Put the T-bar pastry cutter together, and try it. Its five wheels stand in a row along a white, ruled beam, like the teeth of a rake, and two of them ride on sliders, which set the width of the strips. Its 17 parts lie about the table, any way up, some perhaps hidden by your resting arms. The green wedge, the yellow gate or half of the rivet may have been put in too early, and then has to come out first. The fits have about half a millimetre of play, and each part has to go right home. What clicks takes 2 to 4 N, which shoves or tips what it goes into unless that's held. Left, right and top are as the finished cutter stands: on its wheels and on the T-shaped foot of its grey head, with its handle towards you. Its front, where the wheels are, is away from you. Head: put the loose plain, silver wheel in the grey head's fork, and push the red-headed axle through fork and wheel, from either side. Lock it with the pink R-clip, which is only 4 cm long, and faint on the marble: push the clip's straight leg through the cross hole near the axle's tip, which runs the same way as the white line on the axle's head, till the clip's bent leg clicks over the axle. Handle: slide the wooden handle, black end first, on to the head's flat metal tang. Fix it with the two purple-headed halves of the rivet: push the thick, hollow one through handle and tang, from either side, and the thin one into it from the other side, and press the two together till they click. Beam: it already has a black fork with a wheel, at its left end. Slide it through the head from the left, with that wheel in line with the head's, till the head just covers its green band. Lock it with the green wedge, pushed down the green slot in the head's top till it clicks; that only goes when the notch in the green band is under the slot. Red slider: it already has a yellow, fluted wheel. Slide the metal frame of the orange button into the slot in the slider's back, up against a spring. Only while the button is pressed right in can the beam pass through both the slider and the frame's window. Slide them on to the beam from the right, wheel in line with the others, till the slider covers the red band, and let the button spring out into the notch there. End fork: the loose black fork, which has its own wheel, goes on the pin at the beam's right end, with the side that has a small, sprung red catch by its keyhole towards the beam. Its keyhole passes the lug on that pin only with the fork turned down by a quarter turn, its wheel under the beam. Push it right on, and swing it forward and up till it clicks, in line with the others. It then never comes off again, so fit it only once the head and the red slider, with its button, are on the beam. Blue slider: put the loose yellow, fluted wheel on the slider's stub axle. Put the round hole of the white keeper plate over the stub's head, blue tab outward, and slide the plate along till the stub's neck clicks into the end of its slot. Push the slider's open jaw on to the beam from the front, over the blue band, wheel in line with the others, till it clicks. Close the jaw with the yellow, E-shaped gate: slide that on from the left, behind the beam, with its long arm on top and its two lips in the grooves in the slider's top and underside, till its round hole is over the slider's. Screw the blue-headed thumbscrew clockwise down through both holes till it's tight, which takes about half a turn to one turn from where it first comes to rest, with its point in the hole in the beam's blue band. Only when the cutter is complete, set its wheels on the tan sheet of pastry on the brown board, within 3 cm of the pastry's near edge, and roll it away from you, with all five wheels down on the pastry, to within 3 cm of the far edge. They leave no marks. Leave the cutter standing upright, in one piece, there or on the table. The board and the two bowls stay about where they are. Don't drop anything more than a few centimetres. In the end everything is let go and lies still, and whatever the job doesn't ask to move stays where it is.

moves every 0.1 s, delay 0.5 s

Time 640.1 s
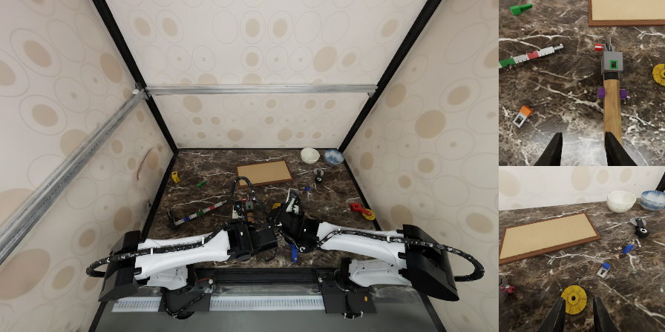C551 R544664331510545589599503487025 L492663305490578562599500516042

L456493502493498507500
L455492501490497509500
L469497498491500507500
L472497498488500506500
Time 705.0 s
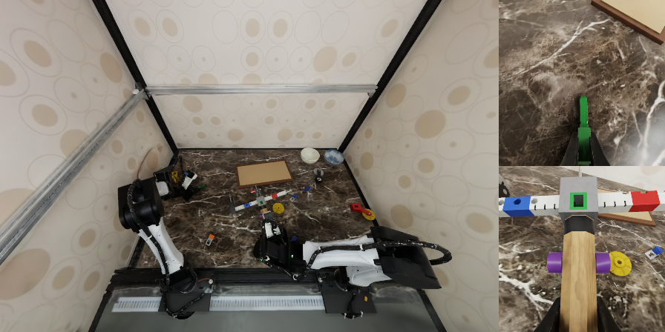C551 R522678312482552584596488527028 L431698367560562551572485432010

L500500500500500500491
hold
hold
L500498501
L500498501
L500499500
L500500500
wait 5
L500494500
L500489500
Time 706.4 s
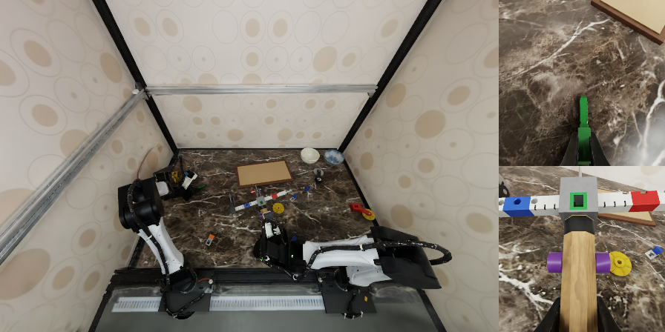C551 R522678312482552584596488527028 L431698367560562551572485432010

L500483500
L500478500
L500473500
L499468502
L498469505503500502491
L497470509505500502491
L496470512507500502491
L496470513508501502491
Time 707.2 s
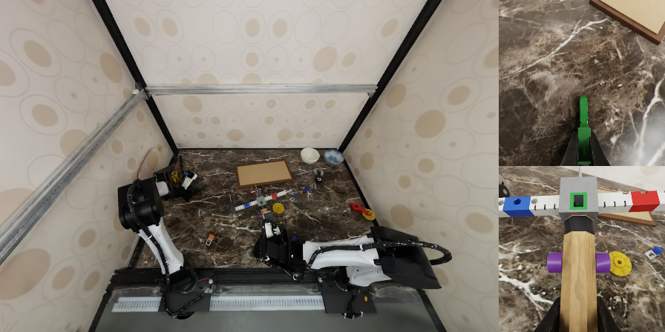C551 R522678312482552584596488527028 L431698366561563549572482433010

L496470514509501502491
L496471514509501502491
L496471514510501502491
L497471514510501502491
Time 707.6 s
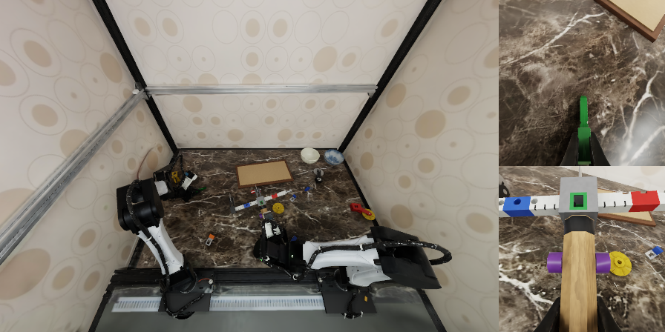C551 R522678312482552584596488527028 L432697364561565546572479434010

L497471514510501502491
L497471515510501502491
L496471515510501502491
L496471515510501502491
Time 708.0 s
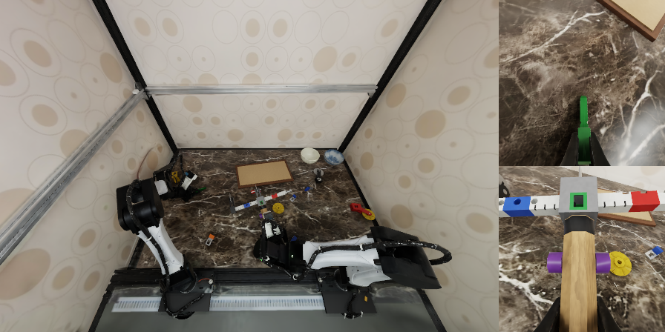C551 R522678312482552584596488527028 L432697363561565545572478435010

L496471514510501502491
L500500500500500500491
hold
hold
hold
hold
L500500500
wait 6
L500495500
L500490500
L500485500
L500480500
L500475500
L499471502
L498471505503500501491
L497472509505500501491
L497472512507501501491
L497473513508501501491
L497473513509501501491
L497473514509501501491
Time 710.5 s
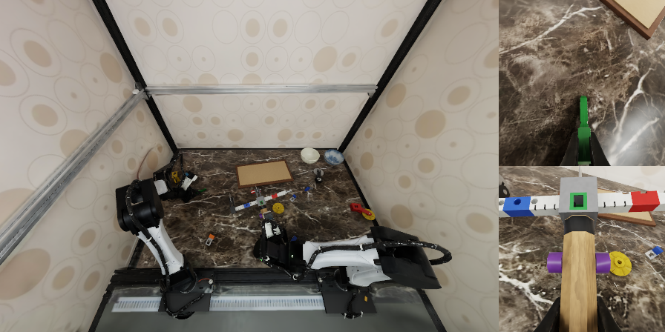C551 R522678312482552584596488527028 L432697361561568541573473437010

L497473514510501501491
L497473514510501501491
L497473514510501502491
L498473514510501501491
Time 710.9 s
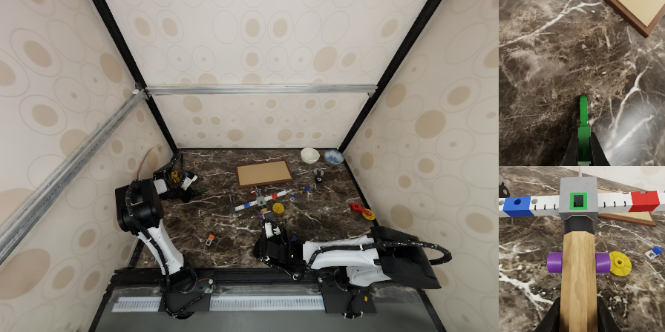C551 R522678312482552584596488527028 L432697360561569539573471437010

L497473515510501501491
L497473514510501502491
L497473515510501502491
L500500500500500500491
hold
hold
hold
hold
L500500500
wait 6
L500497500
L500494500
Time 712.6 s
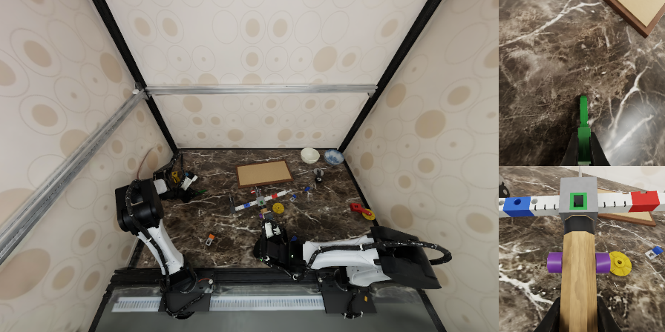C551 R522678312482552584596488527028 L433697360561568539572471437010

L500491500
L500489500
L500487500
L500486500
L500485501
L499483502
L499482503
L498480504
L498479505503500501491
L497478507503500502491
L497476508504500502491
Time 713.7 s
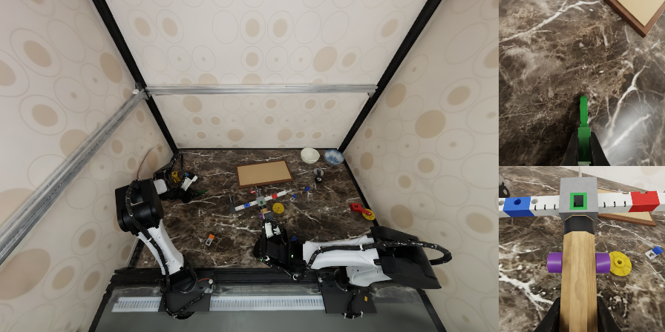C551 R522678312482552584596488527028 L433697359562569538572469438010

L497475509505500502491
L497474510506500501491
L497472511507500501491
L497471512508500501491
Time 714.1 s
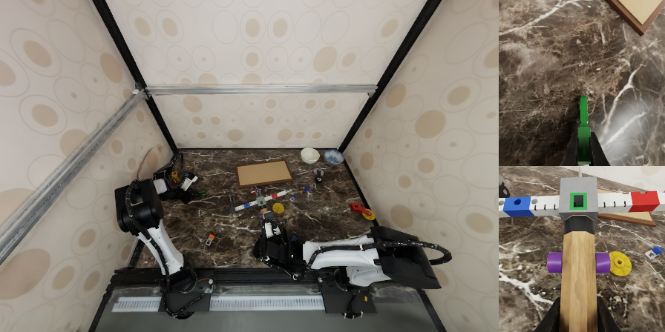C551 R522678312482552584596488527028 L433696357562569536572467439010

L497469513508500501491
L497468514509500501491
L497467516510500501491
L497465517511501500491
